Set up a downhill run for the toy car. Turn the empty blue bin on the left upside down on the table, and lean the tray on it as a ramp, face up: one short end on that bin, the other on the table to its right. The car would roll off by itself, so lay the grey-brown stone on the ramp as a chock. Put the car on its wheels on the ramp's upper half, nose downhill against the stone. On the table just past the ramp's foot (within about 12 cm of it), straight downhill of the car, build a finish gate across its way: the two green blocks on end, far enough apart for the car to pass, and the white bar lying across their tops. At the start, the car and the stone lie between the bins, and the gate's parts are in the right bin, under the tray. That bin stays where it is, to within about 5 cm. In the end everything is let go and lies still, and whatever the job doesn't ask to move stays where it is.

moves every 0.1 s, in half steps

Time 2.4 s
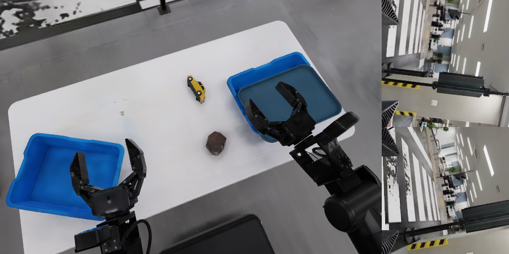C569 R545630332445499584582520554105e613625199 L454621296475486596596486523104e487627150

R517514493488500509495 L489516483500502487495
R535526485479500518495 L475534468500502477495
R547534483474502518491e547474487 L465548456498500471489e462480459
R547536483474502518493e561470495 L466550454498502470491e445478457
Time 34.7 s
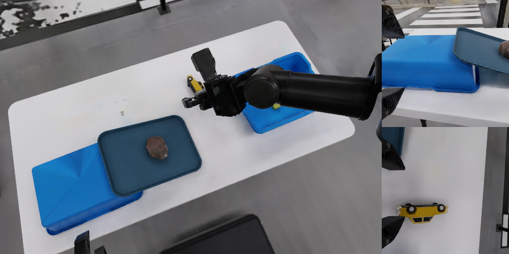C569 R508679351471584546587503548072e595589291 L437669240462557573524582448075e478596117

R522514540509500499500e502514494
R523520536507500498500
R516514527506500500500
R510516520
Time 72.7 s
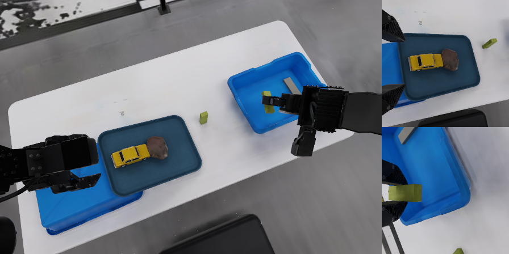C569 R565668340478583551403476498025e642569273 L446636285521594526521522405065e408578187

R487504489492524516490
R500502500490536522490
R498500499490544528490e506520489
R499502497485558535490e504524489
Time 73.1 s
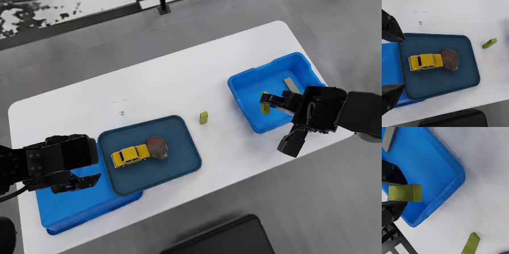C569 R564668340478583551413460528025e643571272 L446636285521594526521522405065e408578187

R499504496480568544490
R497500497481574546490
R495500496481576546490
R491500497480576548490
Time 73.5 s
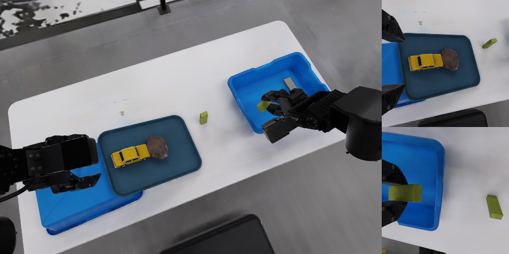C569 R565669339478584551459445573025e642576271 L446636285521594526521522405065e408578187

R496498501480576548490
R496494505484574545490
R498494506484572543490
R498496506486562538490
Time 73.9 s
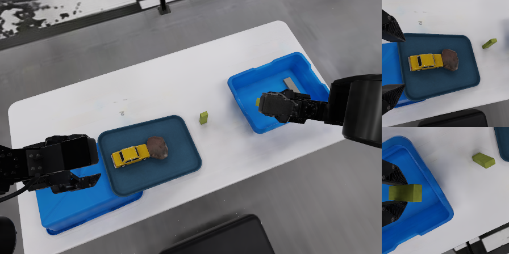C569 R563668338477583551521453586025e641580271 L446636285521594526521522405065e408578187

R503498510488552532490e500536483
R502500505490538522490e500530483
R504502501492530516490
R483504489498522518490
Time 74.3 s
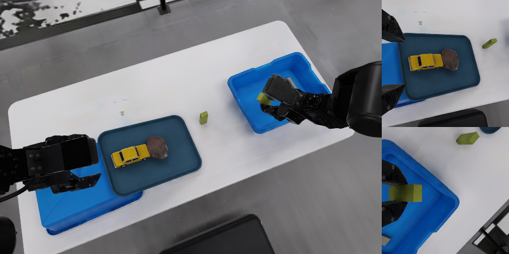C569 R563668339478582552550464579025e641586268 L446636285521594526521522405065e408578187

R463510478503518520490
R448518462505518523490
R440518455506520525490
R439518450503522527490
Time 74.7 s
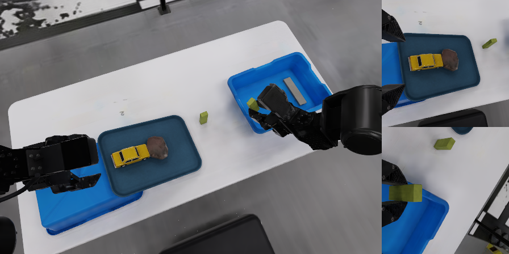C569 R553669333472575560567471568025e640592264 L446636285521594526521522405065e408578187

R439520450503522527490
R440522455503520527490
R441528451503520527490
R463522466501512515490e484546467
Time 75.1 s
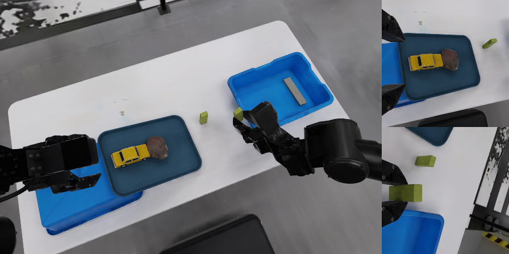C569 R541672326468567567580482557025e637602258 L446636285521594526521522405065e408578187

R464530464500510513490
R456526469506516519490
R457532459500514517490
R461540460499512515490
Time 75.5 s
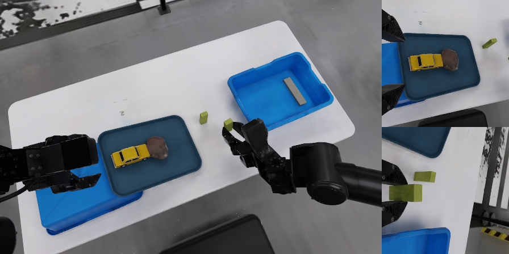C569 R533677320467561572587490548025e632612251 L446636285521594526521522405065e408578187

R455538467505516517490
R455544458501514515490
R468546465498508512490
R480542480499506508490
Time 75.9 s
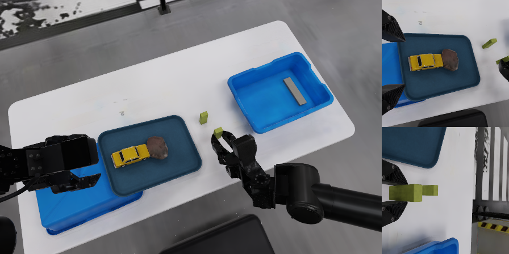C569 R525683315467556576591499541025e625620244 L446636285521594526521522405065e408578187

R487538483501506504490
R491532488
R498530493
R501526496
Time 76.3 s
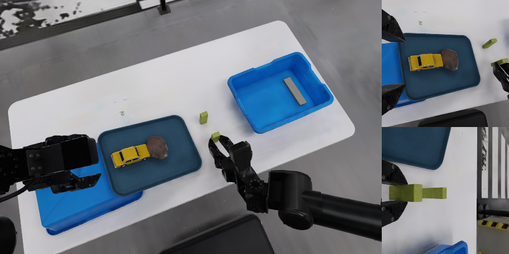C569 R524689314468555577592500539025e621623241 L446636285521594526521522405065e408578187

R499522496
R498520495
R498518495
R499518496
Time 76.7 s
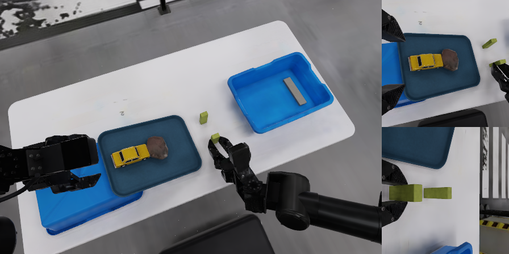C569 R524692314468555577592500539025e620623241 L446636285521594526521522405065e408578187

R499518496
R499512496
R498506495498498499521
R498502495498498499521
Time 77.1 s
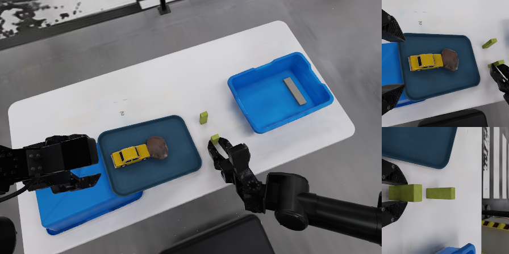C569 R524694314467556576592501539031e620624240 L446636285521594526521522405065e408578187

R499502496500500500518e499504491
R501502498500500500507e497504490
R499506496
hold
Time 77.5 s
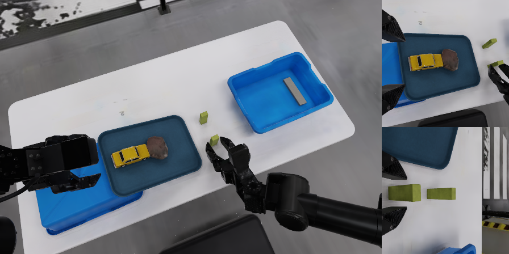C569 R524694313467556576592500539043e620624239 L446636285521594526521522405065e408578187

hold
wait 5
R509486482
R515472463
R527462461498500499500
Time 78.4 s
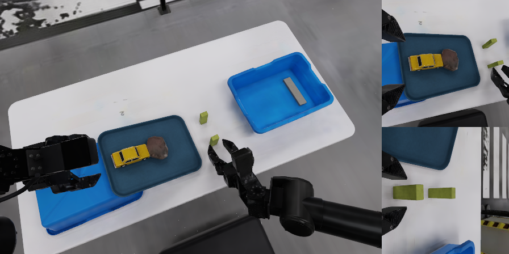C569 R526691309468556576592500539043e624622238 L446636285521594526521522405065e408578187

R534458465494500498500
R554446498489502496500
R568436524485502495500
R579424547486502493500
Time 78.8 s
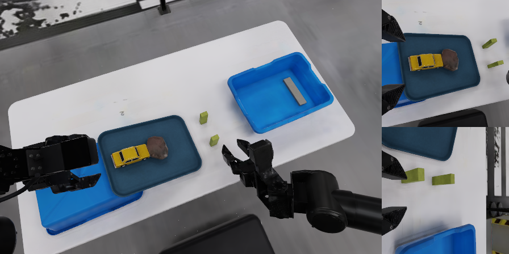C569 R538682308471565570593501538043e635613242 L446636285521594526521522405065e408578187

R581426553486502493500
R571440557491502495500e547436530
R559458553493502495500e533450520
R556472546491502497500
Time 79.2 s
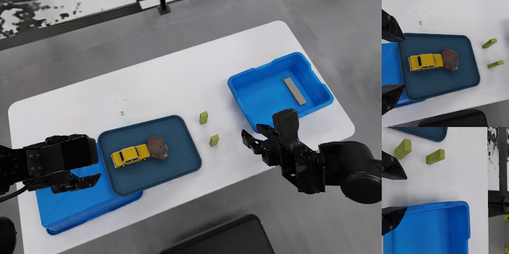C569 R552672318474573563593501536043e644601248 L446636285521594526521522405065e408578187

R537480534
R537486539497502497500
R545494542492502497500
R558488563496502494500
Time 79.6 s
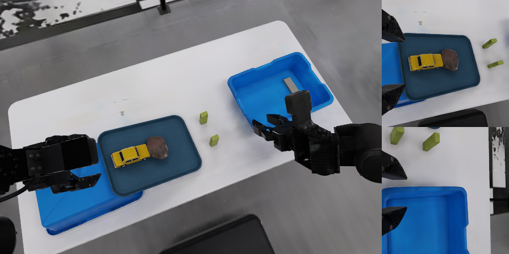C569 R560670325476576560593502536043e647594251 L446636285521594526521522405065e408578187

R536492541
R536494541497502497500
R543498545492502497500
R558492563495504496500
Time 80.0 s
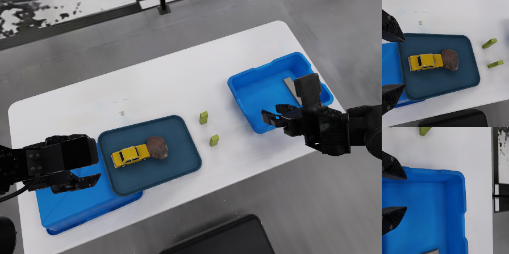C569 R568670334478579557594501535043e648589254 L446636285521594526521522405065e408578187

R538492543
R536494541497502497500
R543498545494500498500
R554494562495502496500
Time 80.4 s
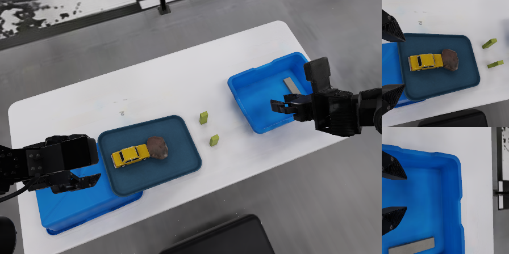C569 R576670342479582554594501535043e648587257 L446636285521594526521522405065e408578187

R538494541
R535496538498502499500
R545504540494502498500
R561504554495504496500
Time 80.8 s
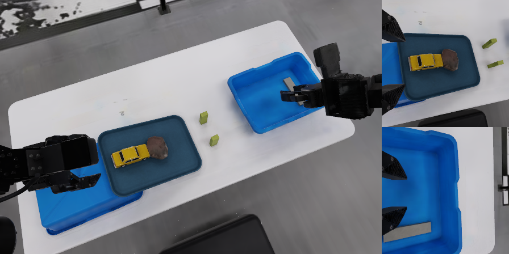C569 R585670350481584551594500534043e647586259 L446636285521594526521522405065e408578187

R536500536
R541508528
R551520525
R568524531498502499500
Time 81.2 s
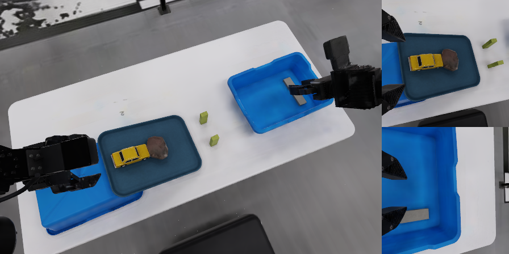C569 R594673356481584550594501534043e646586261 L446636285521594526521522405065e408578187

R545514523
R541522521499502497505
R542538524498500499505
R543540522
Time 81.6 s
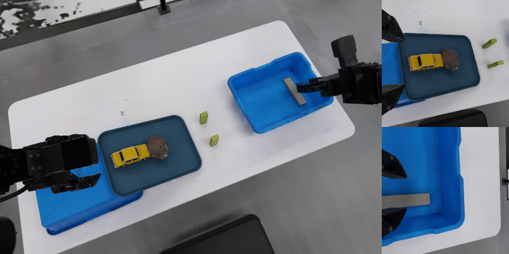C569 R603679361482585549594500534047e644588262 L446636285521594526521522405065e408578187

R523540519
R506540519
R499538515
R502526513
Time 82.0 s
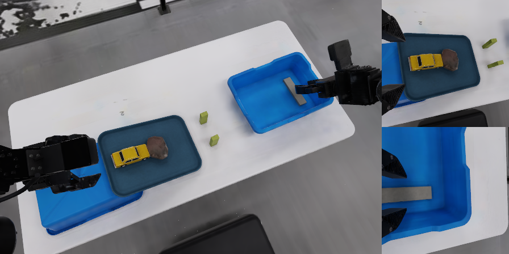C569 R605687364482585549594501533048e640592264 L446636285521594526521522405065e408578187

R498520510e485522501
R497518509
R496516505
R500514506
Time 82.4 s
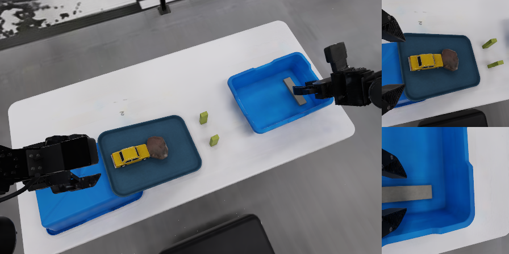C569 R605690365482585549594501533048e637596265 L446636285521594526521522405065e408578187

R497512508
R497512508
R497512508
R498508506
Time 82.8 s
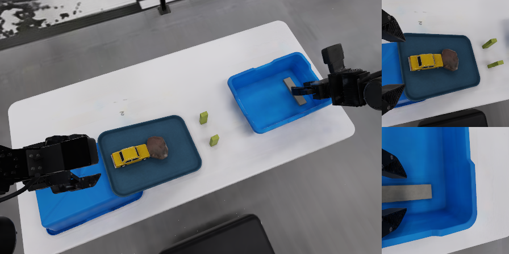C569 R605693366482585549594501533048e635597265 L446636285521594526521522405065e408578187

R499502504
R499498504
R497496503
R497498503
R499498504
hold
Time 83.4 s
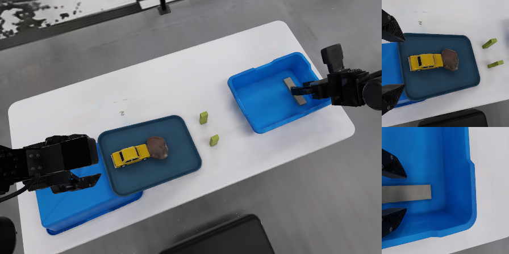C569 R605693366482585550594501533048e635597266 L446636285521594526521522405065e408578187

hold
hold
R498514499502492501500
R497528497502486501500
R498536499498492499500
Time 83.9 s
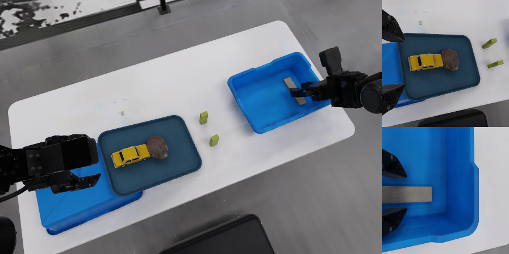C569 R604697366479585549592501538048e634598266 L446636285521594526521522405065e408578187

R497534508
R497516509500500500460
R501506503500500500460
R501502498500500500462
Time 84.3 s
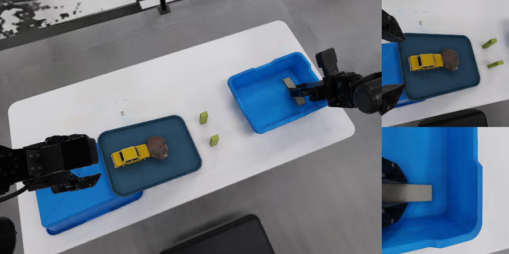C569 R604699368479584549592500539029e631600267 L446636285521594526521522405065e408578187

R501504496500500500472
R501502496498500499472
R501504496498500499472
R501478496
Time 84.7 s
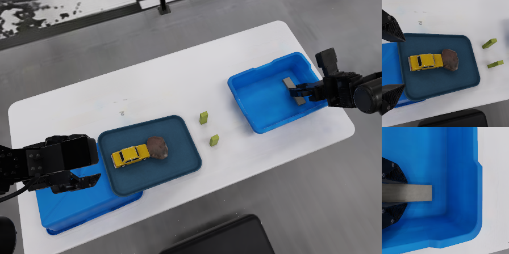C569 R603699367479585549592501539029e632599267 L446636285521594526521522405065e408578187

R501454496
R499426496
R495414492
R493406485
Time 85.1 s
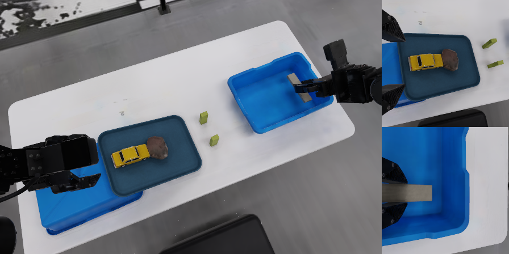C569 R603686365479585548592501538029e639593265 L446636285521594526521522405065e408578187

R492402482
R495416485
R496432488
R498462493
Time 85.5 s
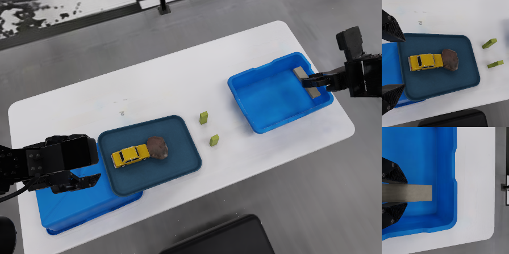C569 R602671362479585548592501539029e645585262 L446636285521594526521522405065e408578187

R500484500
hold
hold
R501496503
R501496503
R501496503
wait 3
R476500491
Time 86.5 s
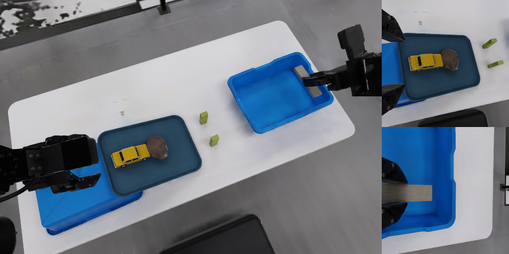C569 R602670361480585549592500539029e646584262 L446636285521594526521522405065e408578187

R452500479
R432502469
R429504468
R427502467
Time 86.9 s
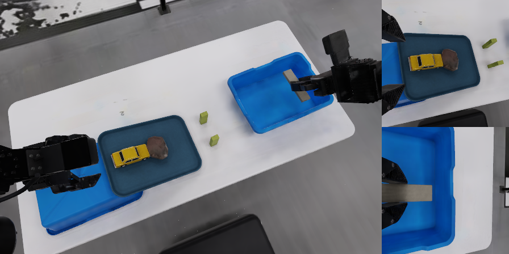C569 R590669356480585549592500538030e645587262 L446636285521594526521522405065e408578187

R452502479
R454502479
R445502476
R423502466
